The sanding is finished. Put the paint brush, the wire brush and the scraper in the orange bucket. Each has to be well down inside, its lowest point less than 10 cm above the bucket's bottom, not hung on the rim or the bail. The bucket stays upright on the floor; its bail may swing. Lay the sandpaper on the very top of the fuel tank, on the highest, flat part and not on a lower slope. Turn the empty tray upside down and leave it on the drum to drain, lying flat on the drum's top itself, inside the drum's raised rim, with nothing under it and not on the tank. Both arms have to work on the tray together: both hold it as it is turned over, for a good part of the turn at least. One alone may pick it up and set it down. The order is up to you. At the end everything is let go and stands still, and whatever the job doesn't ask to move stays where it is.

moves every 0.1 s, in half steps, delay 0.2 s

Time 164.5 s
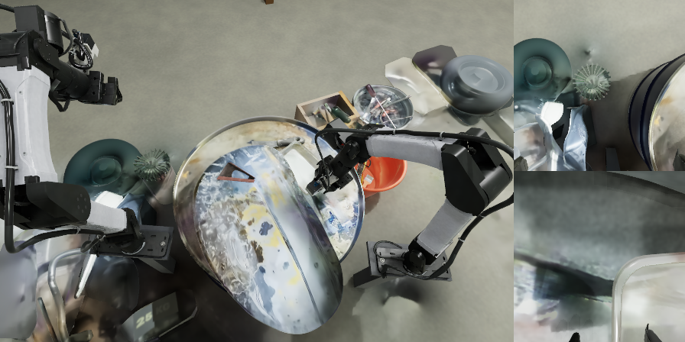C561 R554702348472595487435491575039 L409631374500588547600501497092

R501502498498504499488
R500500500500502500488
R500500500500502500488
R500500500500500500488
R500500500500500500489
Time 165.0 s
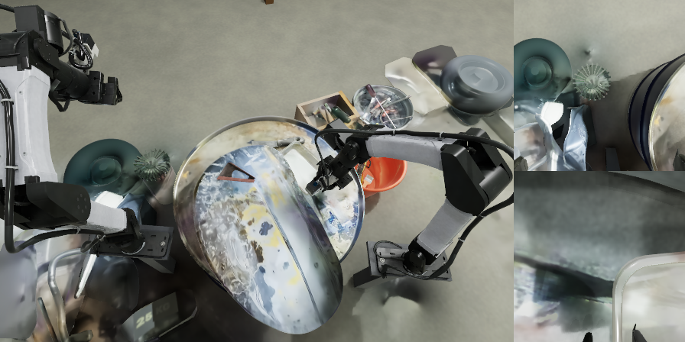C561 R554702347472595487436492576021 L409631374500588547600501497092

R500500500500500500492
R500500500500500500494
R500500500500500500495
hold
hold
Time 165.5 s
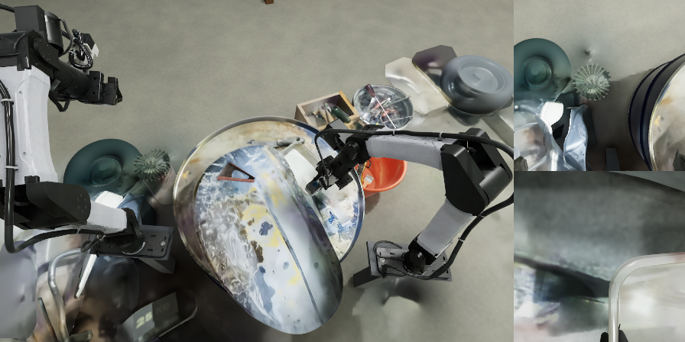C561 R554703347472595487436492577003 L409631374500588547600501497092

hold
R497470512507500503504
R495442522512502507500
R505402528514502508500
R512364538515502511500
R508382538514500508500
R507420529507498505500
R506458518504496502500
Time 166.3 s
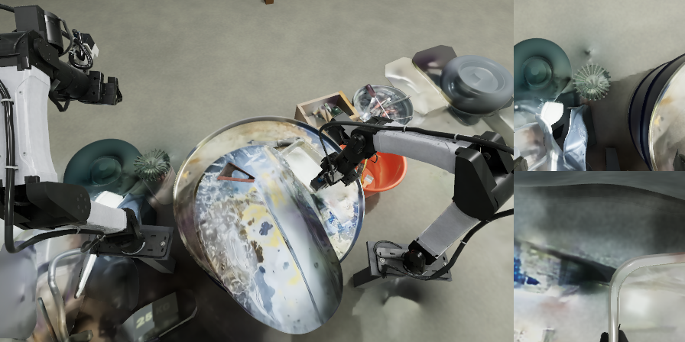C561 R556693346473595485437494577003 L409631374500588547600501497092

R500472520505496504500
R496476524508498506500
R497478523508498506500
R497478523507500505500
R497478523507500505500
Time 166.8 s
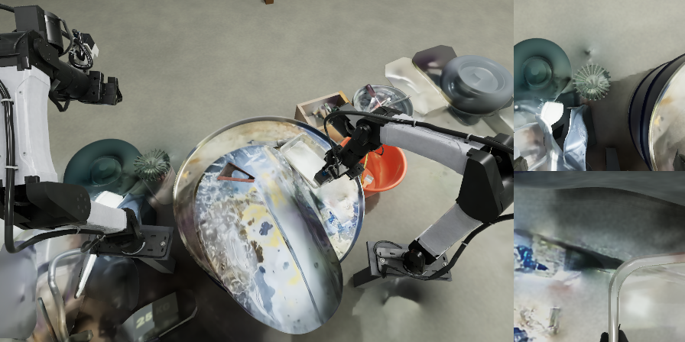C561 R557688347474595485436495577003 L409631374500588547600501497092

R499482519507500505500
R498490510
R498494504
R499494502
R499494502
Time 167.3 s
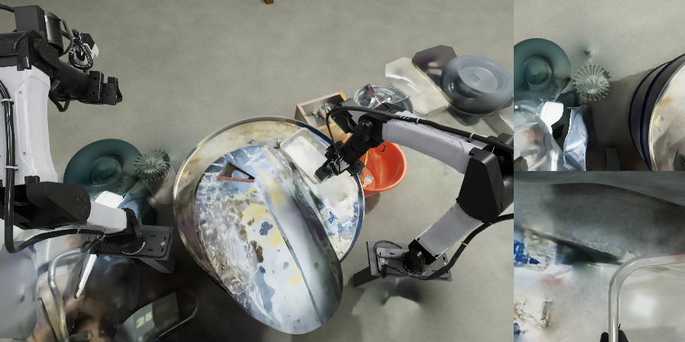C561 R557686349473595487436492577003 L409631374500588547600501497092

R499496502
R500496500
hold
hold
hold
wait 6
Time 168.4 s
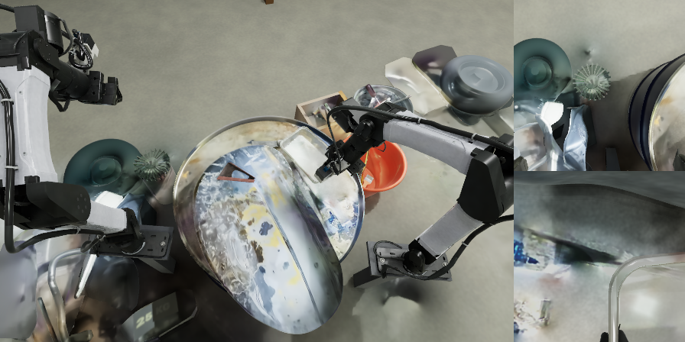C561 R557685349472595488436491576003 L409631374500588547600501497092

hold
R500484500 L515504511503508499500
R500466500 L531506524505516498500
R495420502 L566514554513536495500
R488384503503498503500 L596522575519552491500
R465380474504492510500 L624522576522564490500
R445396446504488517500 L640520565523570488500
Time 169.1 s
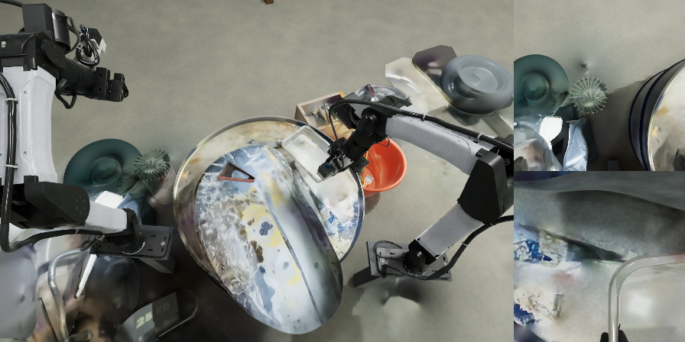C561 R558678348474595484436495577003 L414631380505584554599502488092

R437420413497484516500 L652512547527574487500
R434428399492484518500 L655510533529574488500
R444434392489486517500 L657504508531576489500
R450434388486488518500 L658496491533576488500
R459440381482486516500 L653488467536576487500
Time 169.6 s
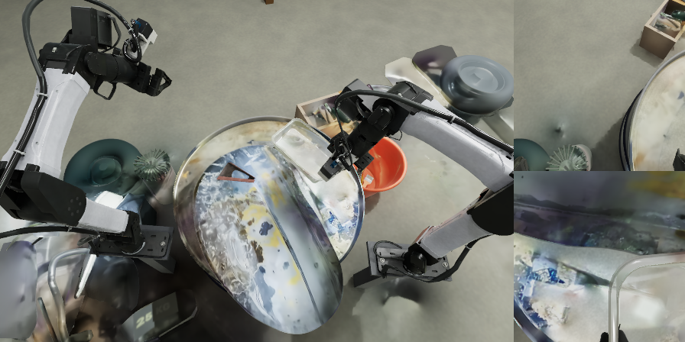C561 R550659337467593484430488570003 L438632393533570564587504451092

R466444375480486516500 L650478448540576487500
R477456369477484512500 L645480429540574487500
R488464365476484510500 L640484420540574487500
R502474362473482508500 L630496407539574486500
R511486359470482505500 L623504400539572486500
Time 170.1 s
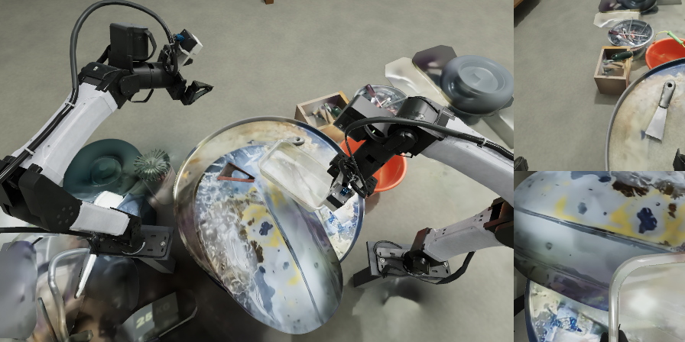C561 R543646311459586470422484560003 L471629390570545555553519417092

R522496366469480502500 L612508382539572486500
R527500368470480500500 L604506372539572484500
R526504396473484497500 L589508362540572482495
R523508419478488495500 L579510353542572483495
R512512455484494491500 L562518344540570482500
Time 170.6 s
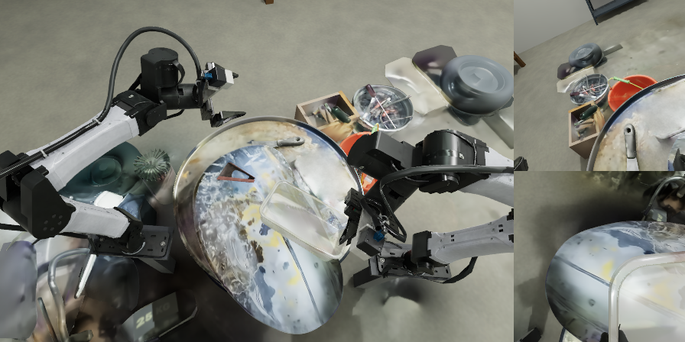C561 R547640284458577452414484549003 L495630372593523527516540410091

R505516474489498489500 L549518338542570478500
R498512490492500492500 L531522333542568478500
R493508495495502496500 L519526330541568476500
R493508497 L503532328541566474500
R494508498 L490540329539566475500
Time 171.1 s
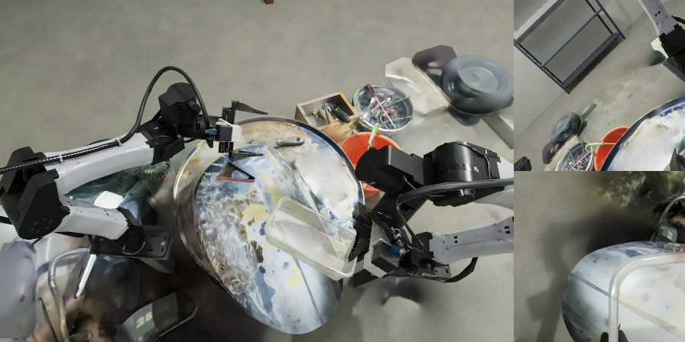C561 R549639278459574446413486547003 L507633346599507492489562423087

R494508498 L477554338533564477500
R495508496 L469560348531562478500
R495508496 L469550383524548484500
R495508496 L472534417520534489500
R494508498 L481514453512520492500
